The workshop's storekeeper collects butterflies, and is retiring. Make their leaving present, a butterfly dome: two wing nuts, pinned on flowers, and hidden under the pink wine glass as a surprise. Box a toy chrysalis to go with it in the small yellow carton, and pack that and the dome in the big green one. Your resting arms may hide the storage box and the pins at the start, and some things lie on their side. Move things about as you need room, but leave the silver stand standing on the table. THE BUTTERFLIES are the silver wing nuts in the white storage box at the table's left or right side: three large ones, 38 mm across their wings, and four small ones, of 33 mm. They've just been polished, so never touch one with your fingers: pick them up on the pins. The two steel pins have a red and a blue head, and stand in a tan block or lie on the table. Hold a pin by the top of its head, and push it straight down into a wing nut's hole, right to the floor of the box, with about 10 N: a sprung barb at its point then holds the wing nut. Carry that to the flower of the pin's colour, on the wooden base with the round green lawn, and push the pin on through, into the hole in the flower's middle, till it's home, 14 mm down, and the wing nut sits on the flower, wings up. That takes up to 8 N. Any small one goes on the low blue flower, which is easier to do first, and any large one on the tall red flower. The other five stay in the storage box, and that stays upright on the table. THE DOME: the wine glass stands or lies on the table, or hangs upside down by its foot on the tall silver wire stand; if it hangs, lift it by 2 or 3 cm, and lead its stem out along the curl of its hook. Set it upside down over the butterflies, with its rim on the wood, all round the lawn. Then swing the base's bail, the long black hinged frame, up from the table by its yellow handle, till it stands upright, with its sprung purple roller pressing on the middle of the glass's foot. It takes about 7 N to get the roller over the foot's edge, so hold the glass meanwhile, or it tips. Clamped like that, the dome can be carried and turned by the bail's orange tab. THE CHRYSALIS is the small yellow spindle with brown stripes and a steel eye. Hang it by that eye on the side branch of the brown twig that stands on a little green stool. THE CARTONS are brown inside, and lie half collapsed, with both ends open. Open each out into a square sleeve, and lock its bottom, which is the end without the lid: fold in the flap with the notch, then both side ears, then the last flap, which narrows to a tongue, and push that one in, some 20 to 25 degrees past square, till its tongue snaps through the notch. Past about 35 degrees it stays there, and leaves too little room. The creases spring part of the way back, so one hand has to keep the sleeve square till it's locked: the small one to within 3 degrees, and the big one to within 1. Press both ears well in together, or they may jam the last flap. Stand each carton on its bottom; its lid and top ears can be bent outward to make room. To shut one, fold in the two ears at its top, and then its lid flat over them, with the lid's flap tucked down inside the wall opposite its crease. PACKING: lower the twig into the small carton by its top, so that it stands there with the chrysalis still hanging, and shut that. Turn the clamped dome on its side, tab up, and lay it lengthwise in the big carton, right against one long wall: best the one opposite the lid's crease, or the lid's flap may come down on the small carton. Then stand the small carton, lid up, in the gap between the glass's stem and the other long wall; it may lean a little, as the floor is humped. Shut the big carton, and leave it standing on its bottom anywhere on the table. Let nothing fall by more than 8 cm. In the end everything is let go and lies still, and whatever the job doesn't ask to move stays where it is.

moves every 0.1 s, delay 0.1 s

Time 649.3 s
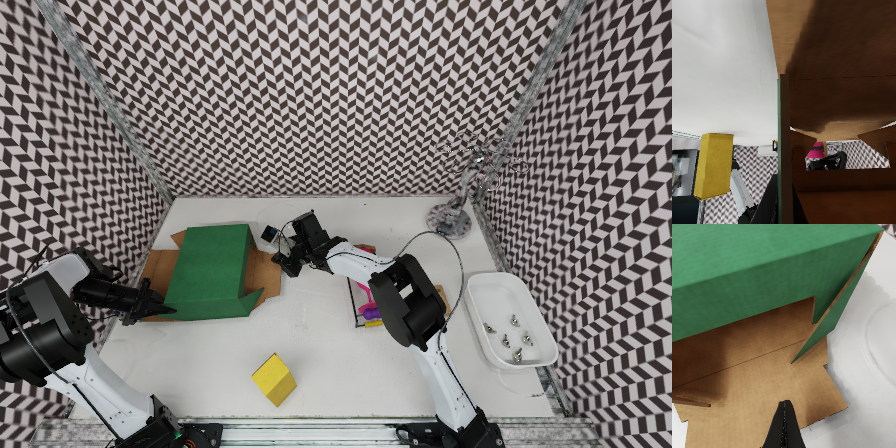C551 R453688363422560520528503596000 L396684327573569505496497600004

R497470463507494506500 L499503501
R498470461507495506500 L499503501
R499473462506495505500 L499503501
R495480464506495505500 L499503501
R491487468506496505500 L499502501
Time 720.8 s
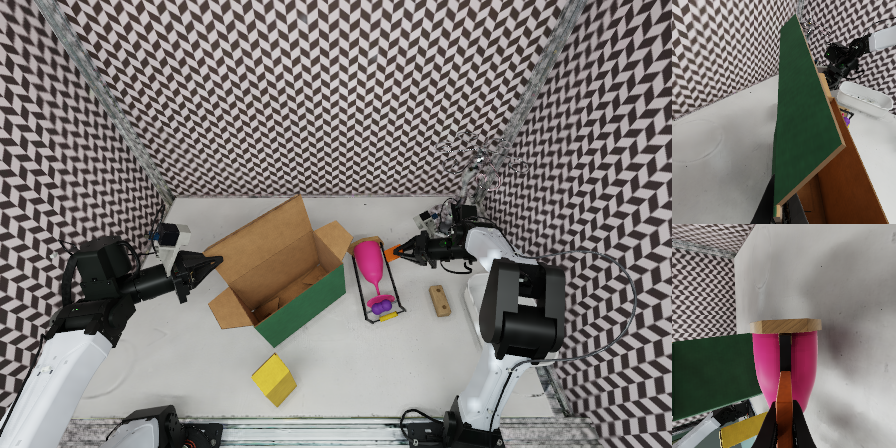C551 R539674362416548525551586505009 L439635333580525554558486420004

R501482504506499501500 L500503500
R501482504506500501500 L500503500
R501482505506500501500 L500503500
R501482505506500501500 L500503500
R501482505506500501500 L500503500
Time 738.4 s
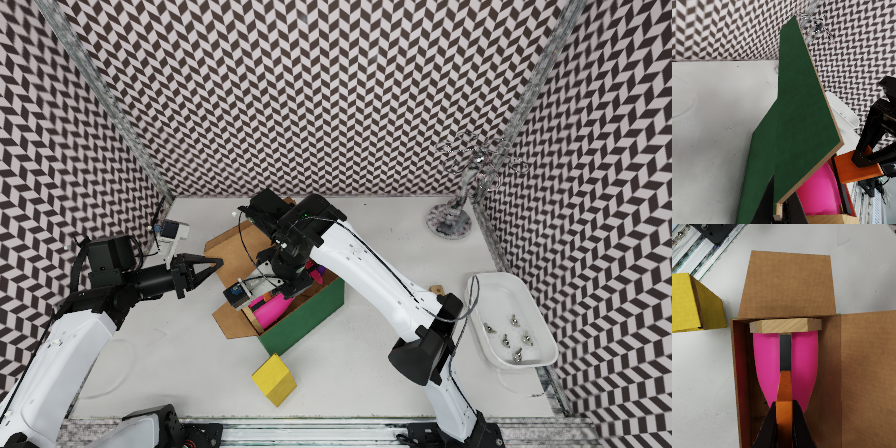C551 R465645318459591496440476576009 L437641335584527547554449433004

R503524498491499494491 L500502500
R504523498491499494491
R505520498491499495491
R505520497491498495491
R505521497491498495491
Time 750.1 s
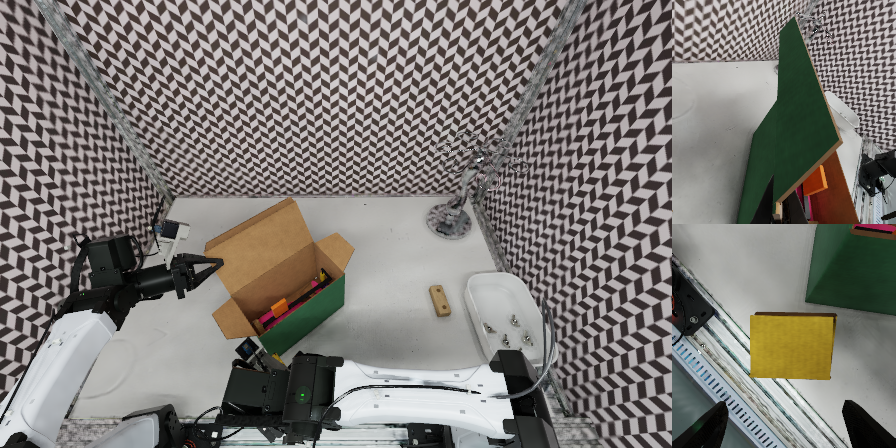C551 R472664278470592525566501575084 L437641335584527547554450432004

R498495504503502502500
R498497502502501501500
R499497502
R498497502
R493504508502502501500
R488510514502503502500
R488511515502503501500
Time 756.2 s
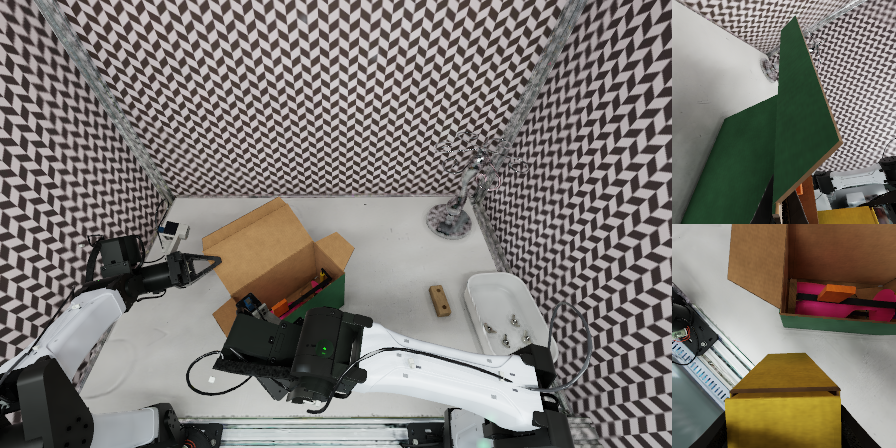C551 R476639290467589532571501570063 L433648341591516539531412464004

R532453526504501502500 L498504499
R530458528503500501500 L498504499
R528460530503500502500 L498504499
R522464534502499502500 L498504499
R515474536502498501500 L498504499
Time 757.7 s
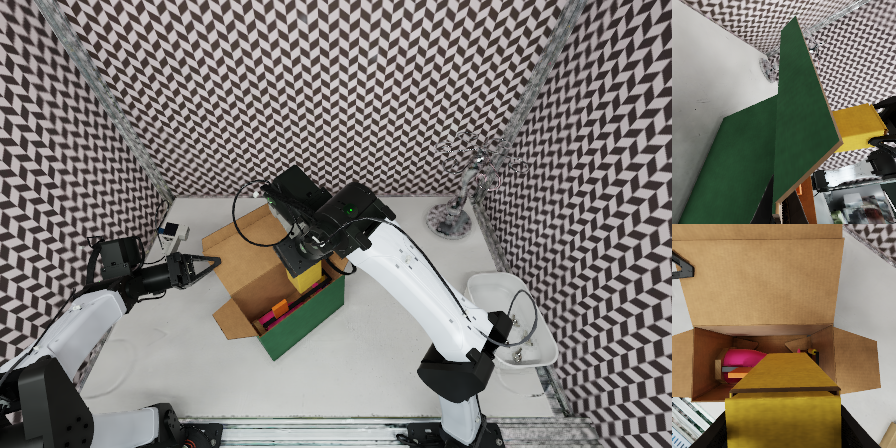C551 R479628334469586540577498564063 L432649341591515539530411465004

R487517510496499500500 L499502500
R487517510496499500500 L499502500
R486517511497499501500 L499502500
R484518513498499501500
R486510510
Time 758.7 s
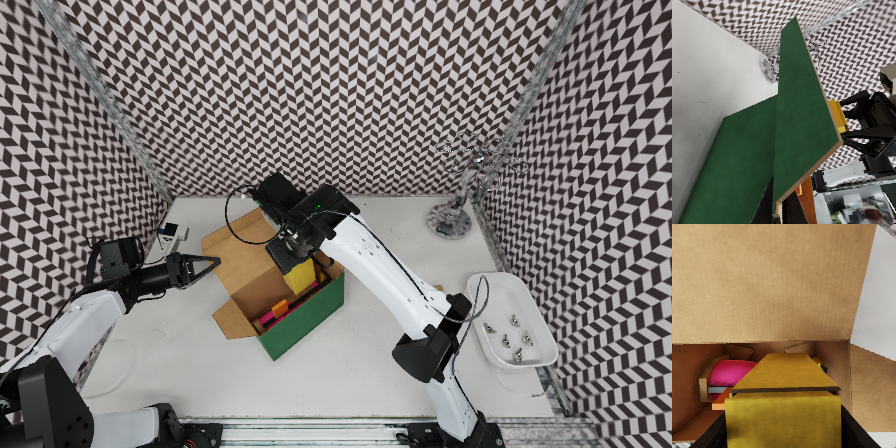C551 R475640339474590535577498564063 L432649341591515540530411465004

R495494500500499503500
R495496500
R496497500
R497498499
R497497499
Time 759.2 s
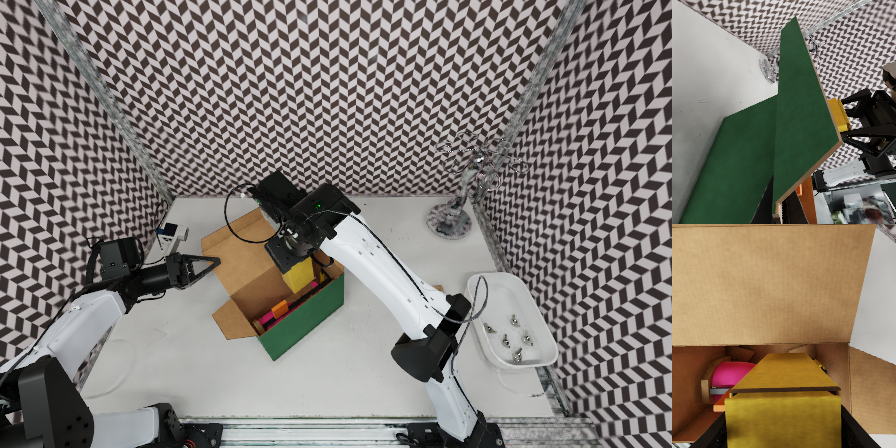C551 R474639340473589536577498564063 L432649341591515539530411464004

R497497499
R497497499
R497497499
R497497499
R497498499
R497497499
R497498499
R497498499
R497497499
R497498499
R497497499
R497498499
R497497499
R497498499
R496500500
R495503500
R495506501
R494506501
R493502501500500503500
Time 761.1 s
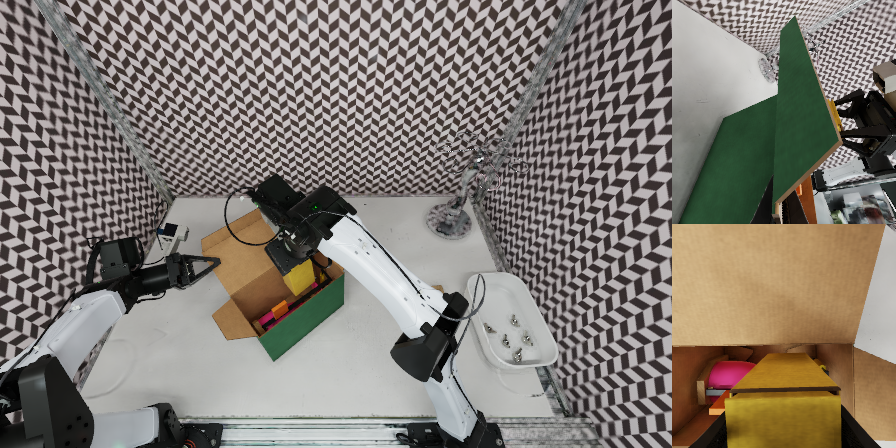C551 R474644340475591533576497564063 L432649341591514539530411464004

R493496502501500504500
R493495502502500505500
R493498502501500504500
R494499501501500504500
R494495501501500505500
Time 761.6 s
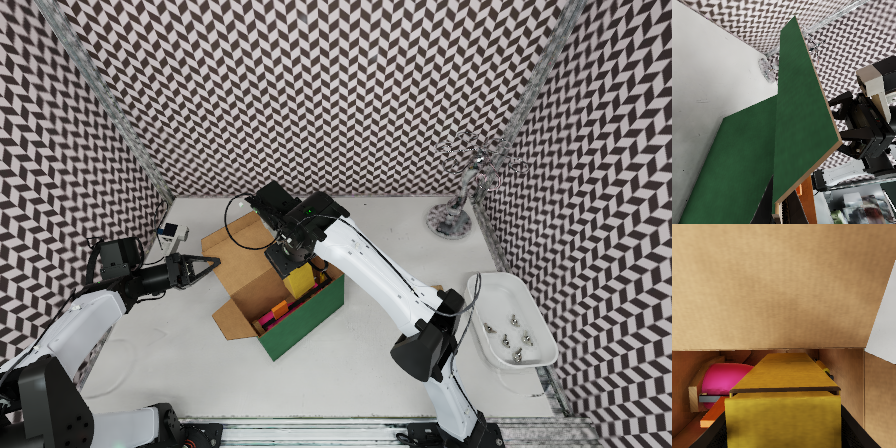C551 R473647341476591533576497564063 L432649341591514539530411464004

R494497501501500504500
R494495500501500505500
R494495501501500505500
R495496500501500504500
R494494500502500505500
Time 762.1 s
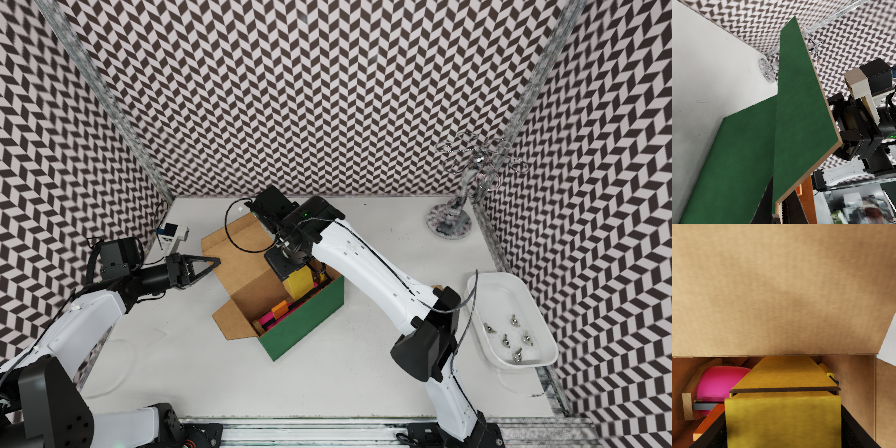C551 R472651341477592532576497565063 L432649341591514539530411464004

R494495501502500505500
R495494500501500505500
R496491500502500505500
R496491500502500505500
R496492499502500505500
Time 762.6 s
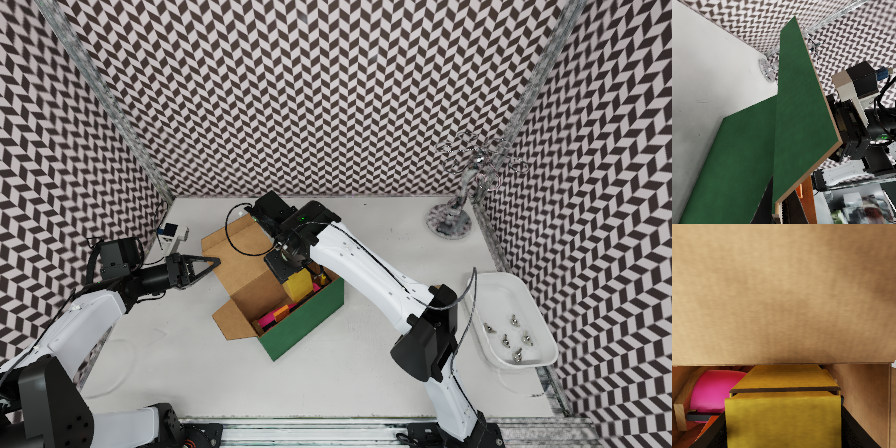C551 R471656342477592531576497565063 L432649341591514539529411464004

R496491499502500506500
R496489499503500506500
R497488499503500506500
R497487500503500506500
R496487500503500506500
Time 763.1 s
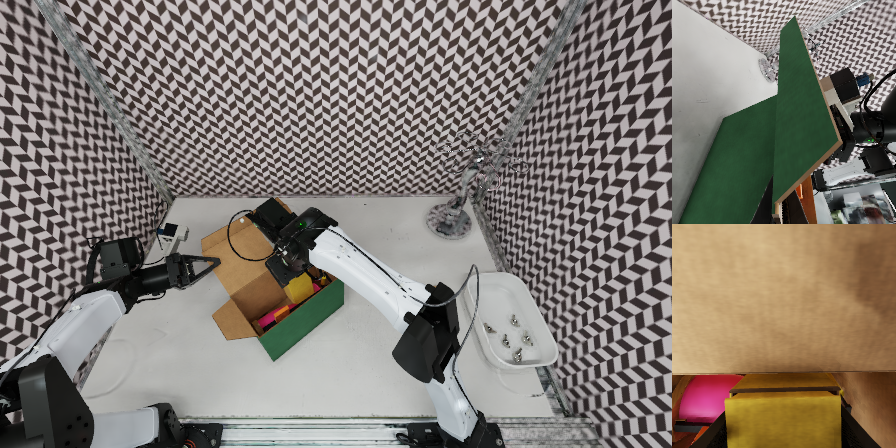C551 R471660342478593530576497565063 L432649341591514539529411464004

R496488500503500506500
R496489500503500506500
R497489499503500506500
R496488500503500507500
R496487500503500507500
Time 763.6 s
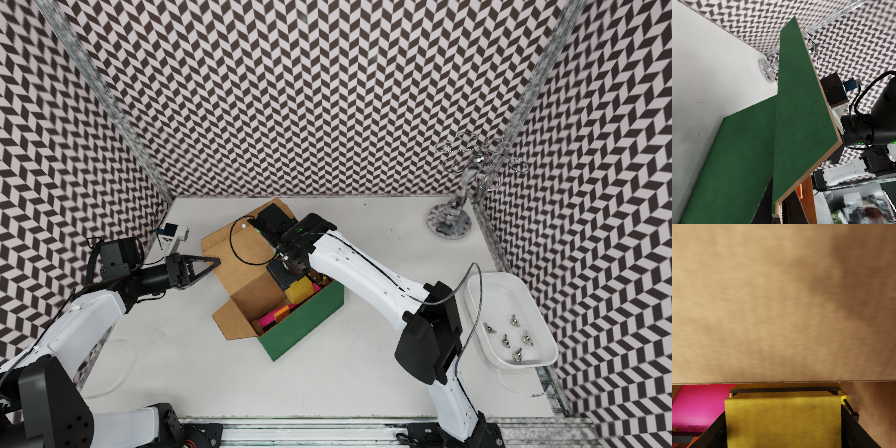C551 R471664342478593530576497565063 L432649341591514539529411464004

R496488500503500507500
R496488500503500506500
R496488500503500506500
R495488501503500506500
R495489501503500506500
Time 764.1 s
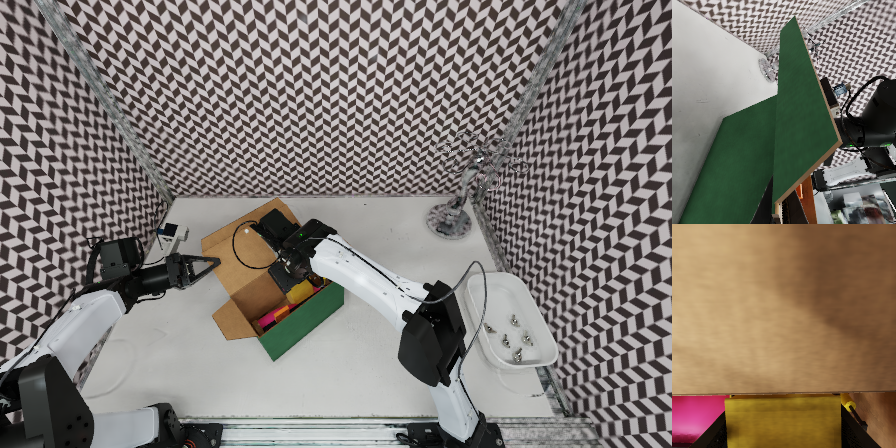C551 R471667342478593531576497564063 L432649341591514539529411464004

R496490500502500506500
R497492499502500505500
R497494499502500505500
R497496500501500504500
R496499500501500504500
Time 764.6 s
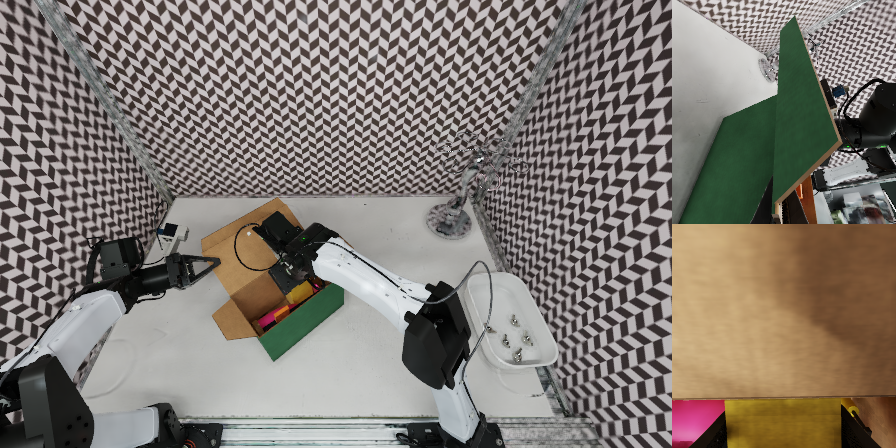C551 R471668342476591532576498564063 L432649341591514539529411464004

R496502500501500503500
R496500500501500503500
R496500500
R496500500
R495500500
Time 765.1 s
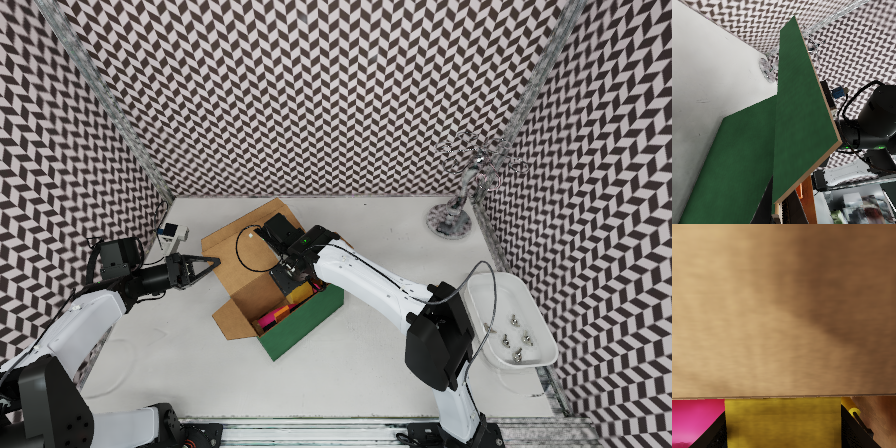C551 R471668342475591533577498564063 L432649341591515539530411464004

R495500500
R495500500
R495500500
R495500500
R496499500
R496499500
R500500500500500500500
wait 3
R500500500500500500514
R500500500500500500514
R500500499500500500510
hold
hold
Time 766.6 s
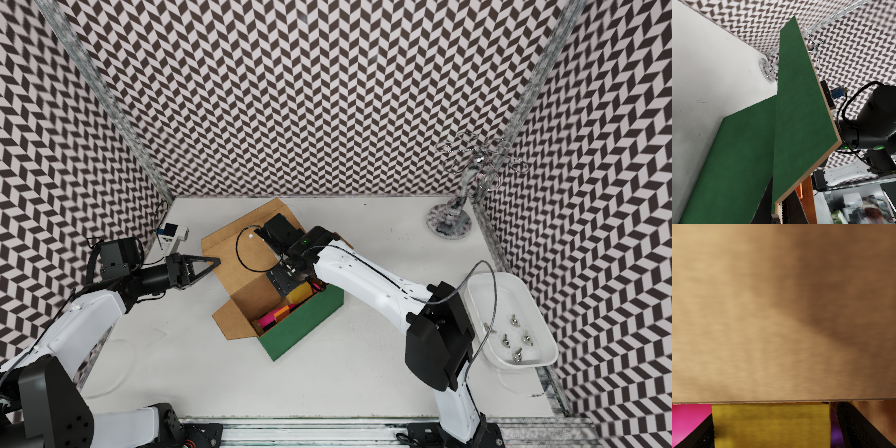C551 R471669342474591534577498564076 L432649341591515539530411464004

R501498499
R502498499
R502498499
R504485495500500501500
R507472491501500502500
R511460487502500504500
R514448485504500507500
R518441484508500510485
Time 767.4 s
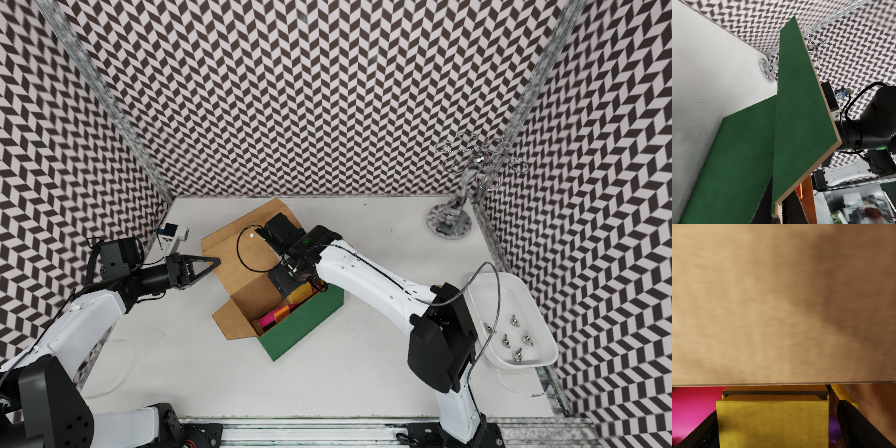C551 R473663341473590535577498564076 L432649341591515539530411464004

R521445482510500511485
R522452481511500510479
R519455485512500511487
R510466492509500508493
R503477497507500505500
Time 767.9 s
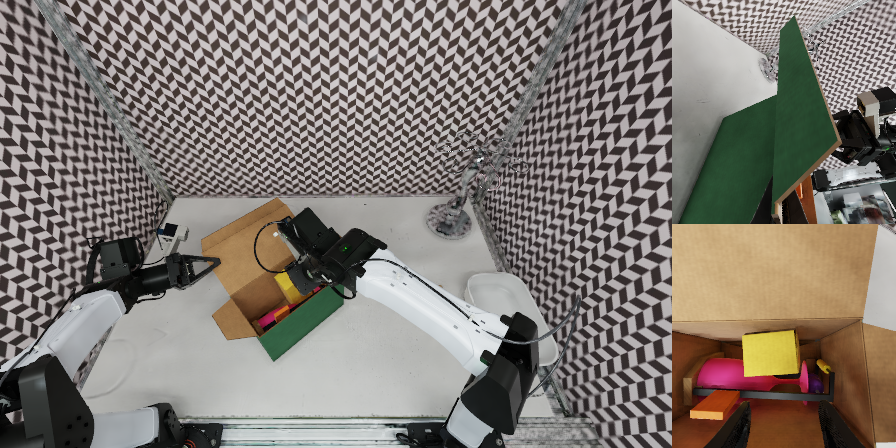C551 R481647333462582544577501564050 L432649341591515539530411464004

R498487501504500503500
R499492501503500501500
R499493500
R500494500
R500493500
R500493500
R500494500
R500494499
R500494499
R500494499
R500493500
R500493500
R500493500
R500493499
R500493499
R500493499
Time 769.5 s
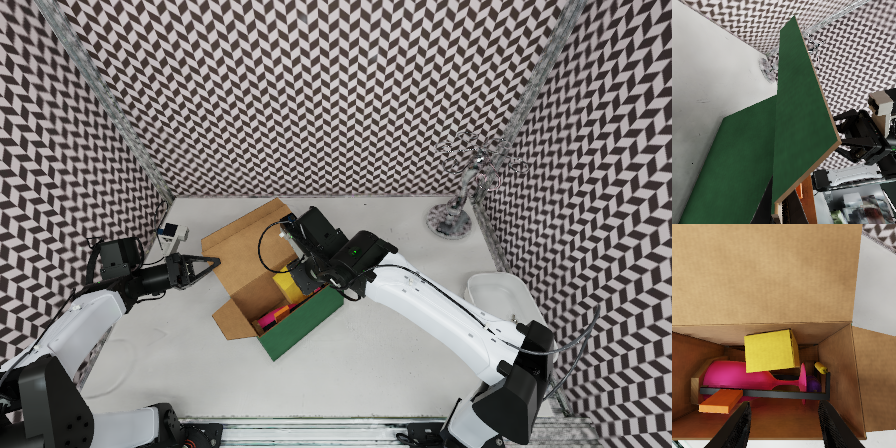C551 R481645334461580545577501564050 L432649341591515539530411464004

R500494500
R500493500
R500494500
R500494500
R500494500
R500494500
R500494500
R511494510502500502511
R521495520503500503511
R530498528504500504506
R525501524502500503500
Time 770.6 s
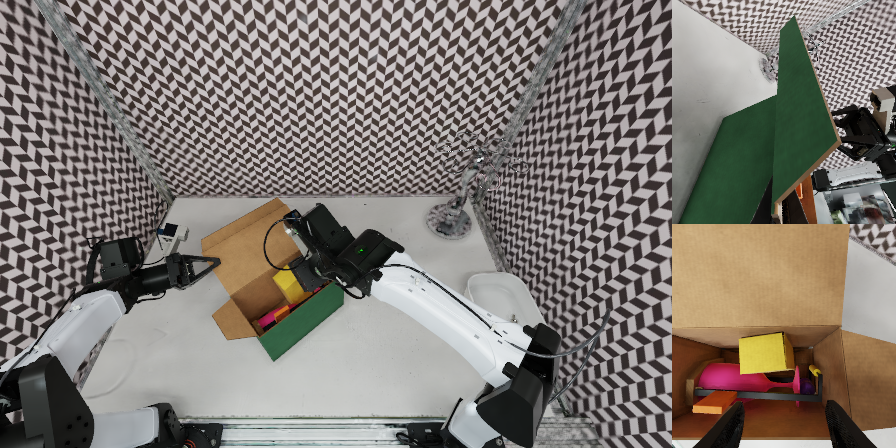C551 R486643339461578550578499563060 L432649341591515539530411464004

R521502522502497503511
R519502523502496503511
R525503526502496504507
R521502521502497503500
R520500520502496504511
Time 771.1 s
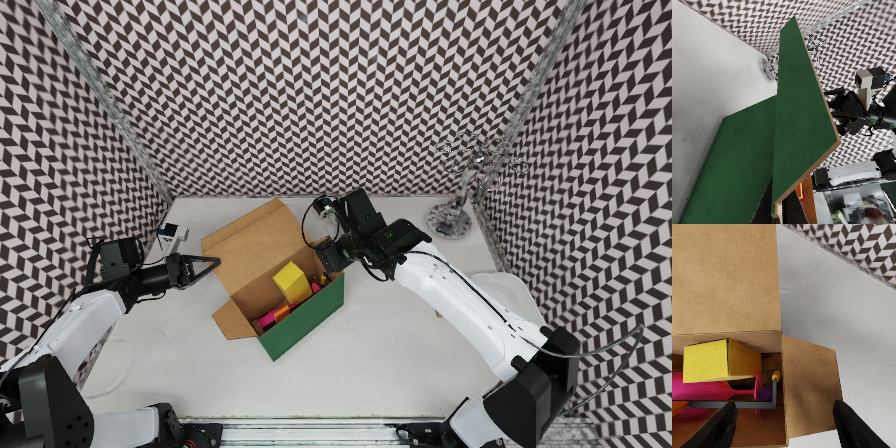C551 R499645350461575553580498560071 L432649341591515539530411464004

R519500520503495504511
R524500525503495505506
R520501520502496504500
R518502519501495503500
R519505520500495503500
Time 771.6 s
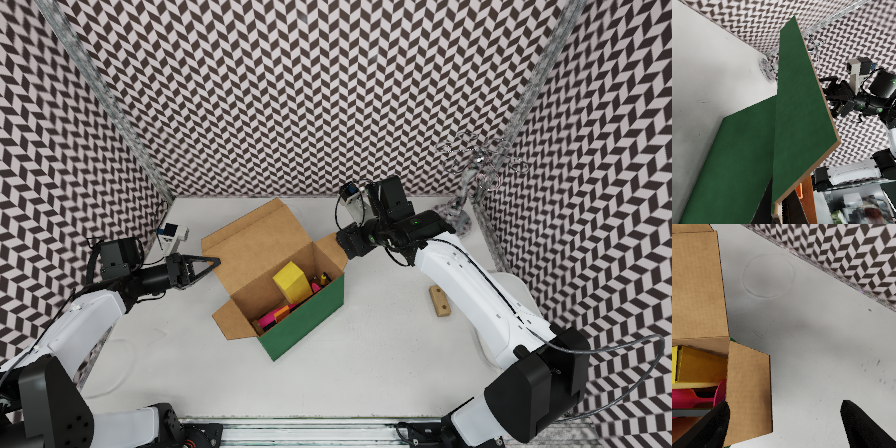C551 R509644358459572556579498561081 L432649341591515539530411464004

R521507523500495503500
R519519523499497502500
R509528518499496502500
R495533506498495502500
R485537497497495502500
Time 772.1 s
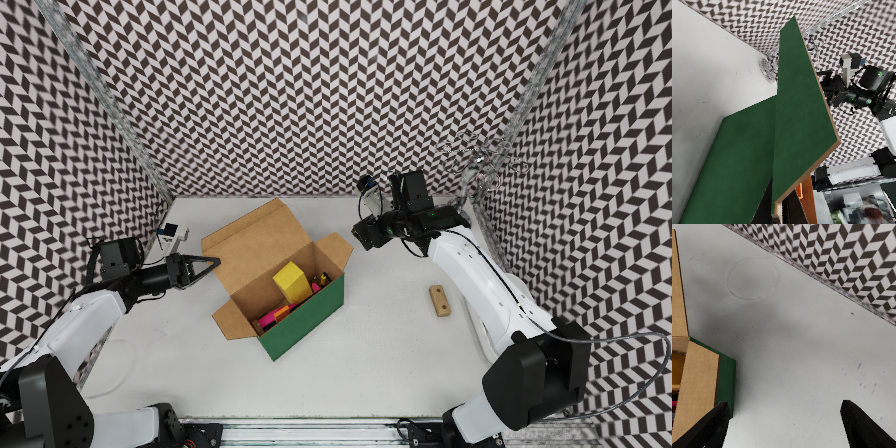C551 R517648365458570557579497562081 L432649341591515539530411464004

R478519489497496502500
R471500484498497503500
R466490478499498503500
R456491468497497505500
R449502462495496505500
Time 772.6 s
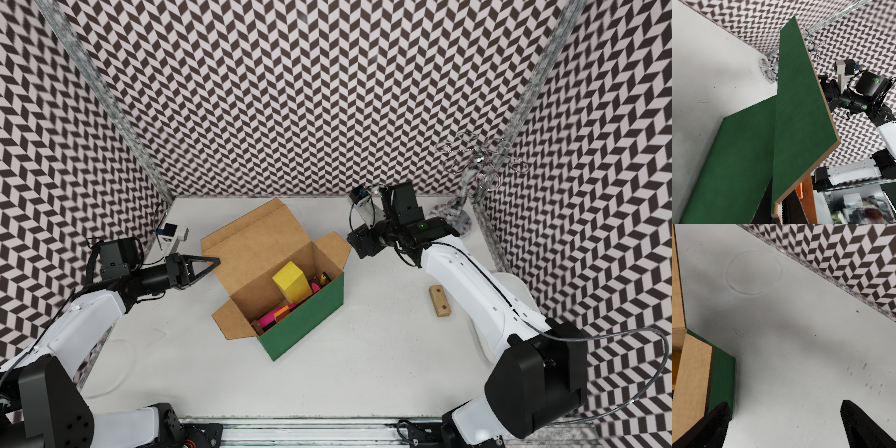C551 R512649362459569559578493562081 L432649341591515539530411464004

R454516462493497504500
R472527472493502502500
R479529478495504502500
R479507480496504502500
R477486478496502502500
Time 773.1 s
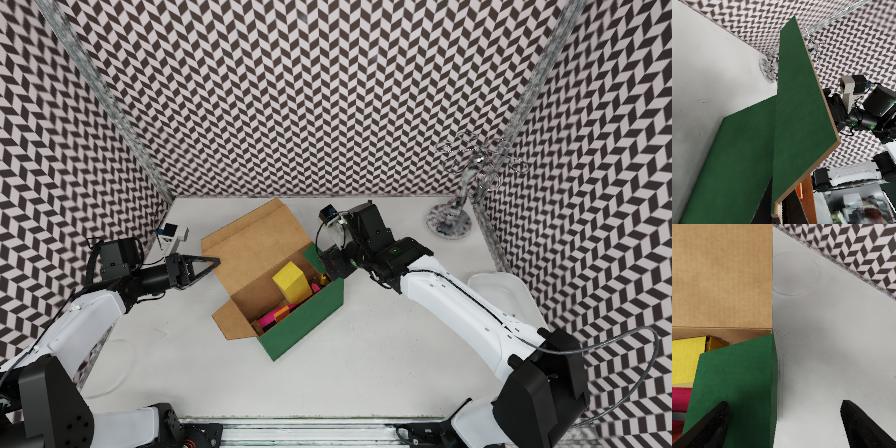C551 R496653349455570555575496566081 L432649341591515539530411465004

R473480475496502502500
R472483473497503502500
R473494472496504501500
R474501471495505499500
R474499474496506500500
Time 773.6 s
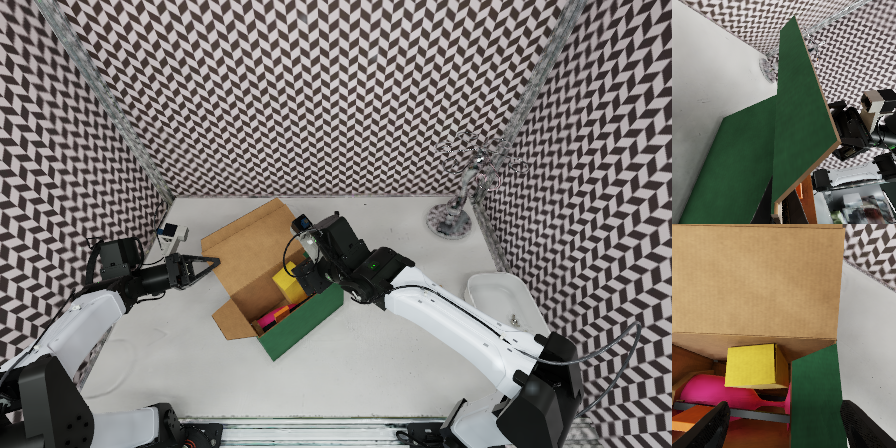C551 R482647337451569553573498569081 L432649341591515539530411465004

R472500476497506500500
R481506485496506499500
R480510486496506498500
R478510484496506498500
R471508478497505498500
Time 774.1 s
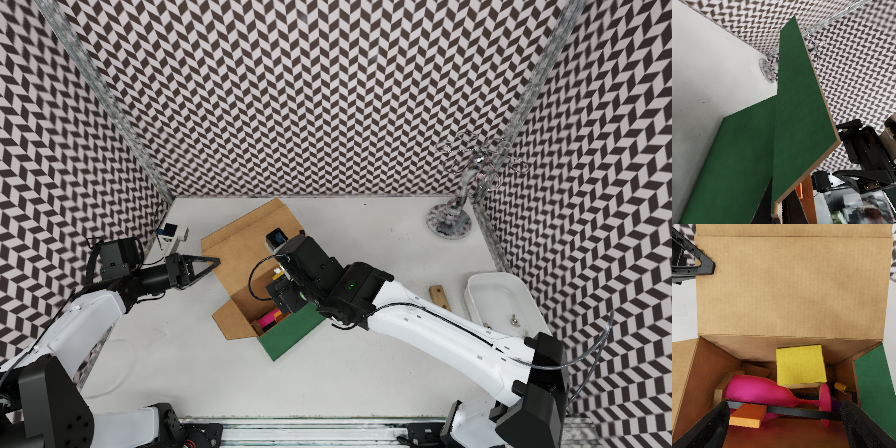C551 R471644327451569554574499568081 L432649341591515539530411465004

R477508482497504498500
R479508484497505498500
R478508484497506498500
R472507480497506498500
R477509483497504498500
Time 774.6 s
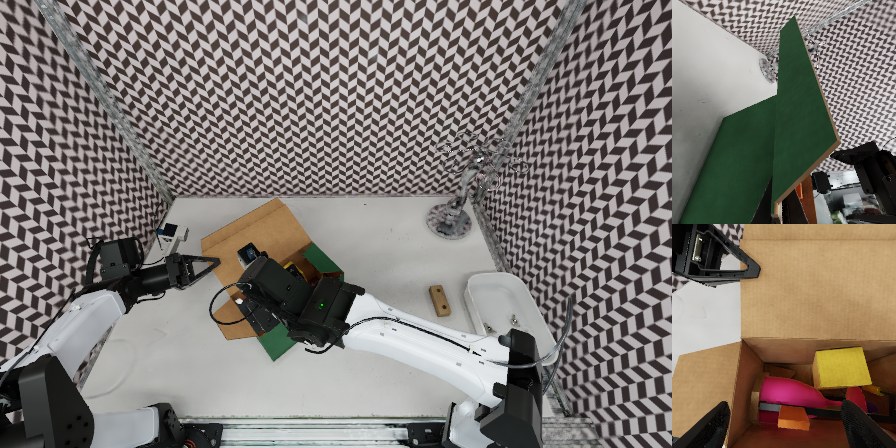C551 R458643316450568553573500568081 L432649341591515539530411465004

R479510483497505497500
R479510483497506497500
R472508480498506497500
R478511482498504497500
R480513483498505496500
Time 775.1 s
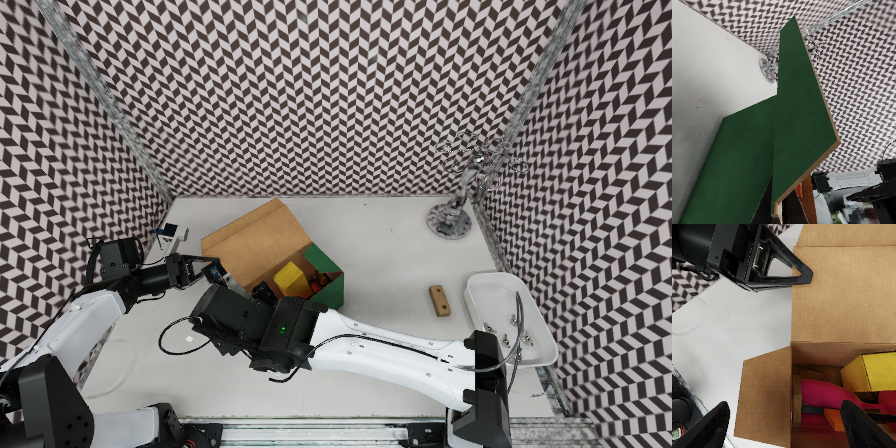C551 R446642306449568552573502569081 L432649341591515539530411465004

R480512484498505496500
R472509479498505497500
R479512482498504496500
R481516481498504495500
R481518483499505494500
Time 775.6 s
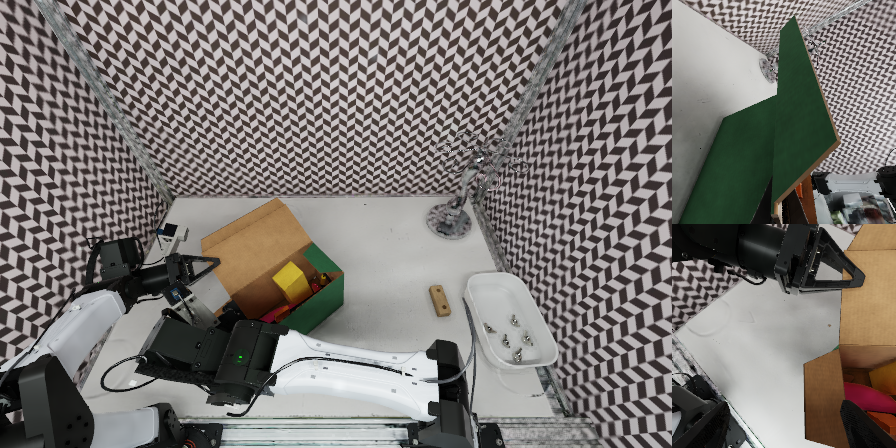C551 R437641298448568552573503569081 L432649341591515539530411465004

R476517482499505495500
R480529482499504495500
R488541488499504494500
R502546502499505494500
R507545513500506495500
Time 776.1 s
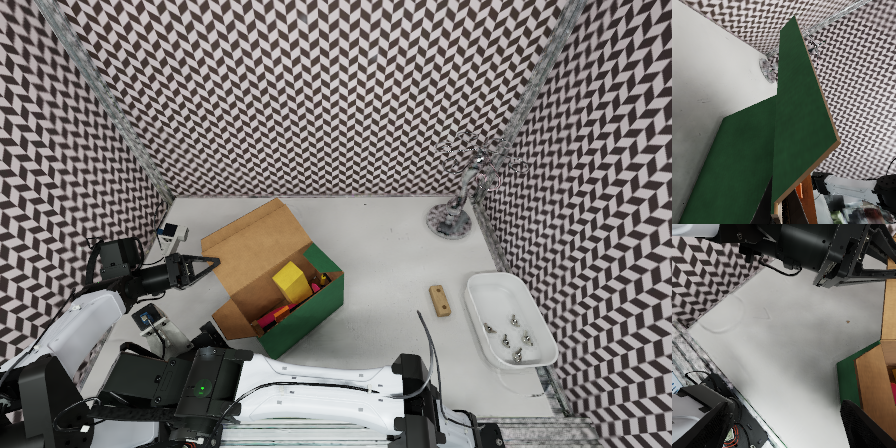C551 R429645291449569552573503568081 L432649341591515539530411465004

R515526520500505497500
R520494525500504501500
R526474533500504505500
R533471535501503506500
R537489535
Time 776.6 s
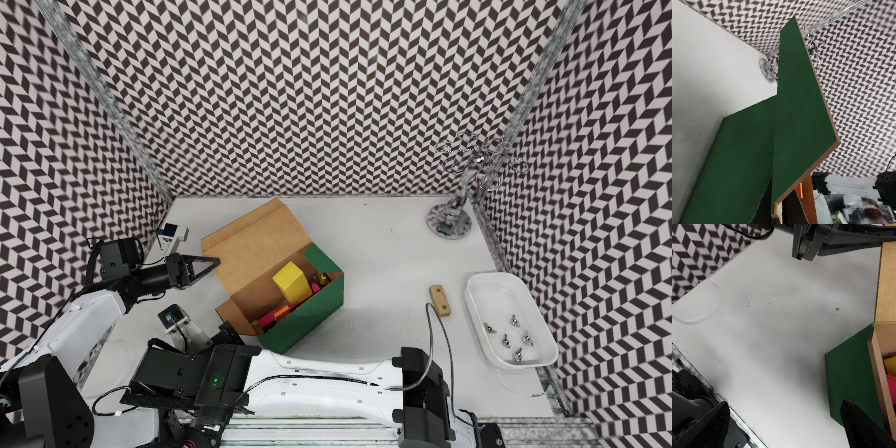C551 R435652296454571553576500565081 L432649341591515539530411465004

R534506532
R526519527
R521523522
R514520517
R514498517
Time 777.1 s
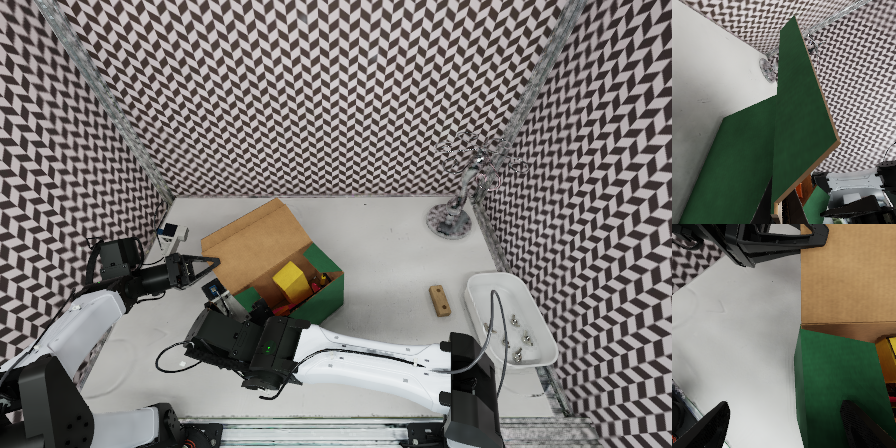C551 R448654307453570554576501565081 L432649341591515539530411465004

R517477518
R515477514
R511481508
R507492501
R504501499498499497500
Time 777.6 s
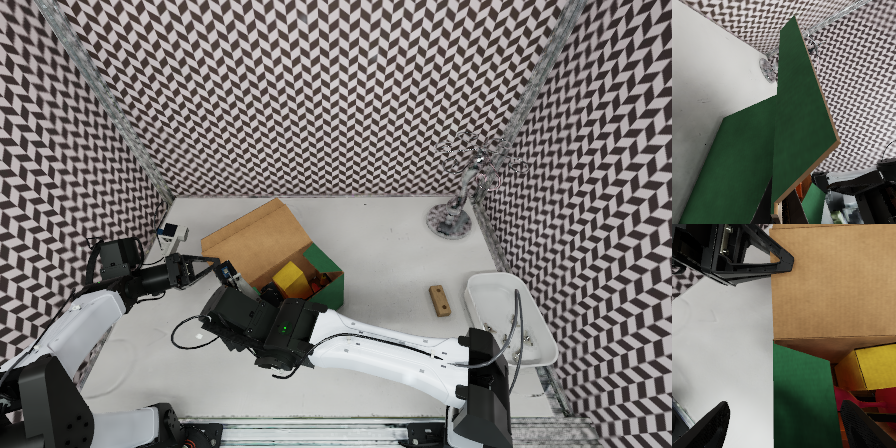C551 R452647313453569555577501564081 L432649341591515539530411465004

R503502499498499497500
R502501500
hold
hold
hold
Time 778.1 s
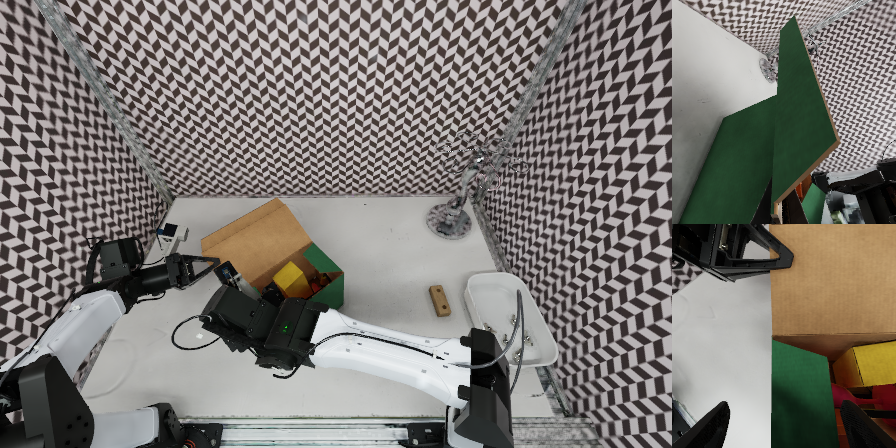C551 R452648312454570555577500564081 L432649341591515539530411465004

R522496500498500499472 L500500500
R543491500498500499472 L501499500
R551491497495506500467 L501499500
R549491496492512502482 L500500500
R531500493486521503485 L504492495510500508498
